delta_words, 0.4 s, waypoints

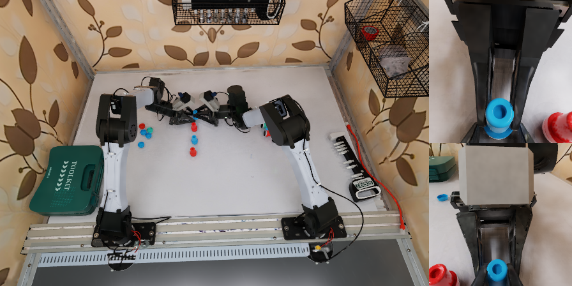R -83 793 630, -98 19 8, 8 -1 100, 17. L -102 819 631, 87 49 0, 0 -1 -100, 37. Camera 831, -1 85 52, 100 1 0

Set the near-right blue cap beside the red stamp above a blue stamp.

R down 8 tipnear 1 tipright 1 close 14 L right 0 open 1
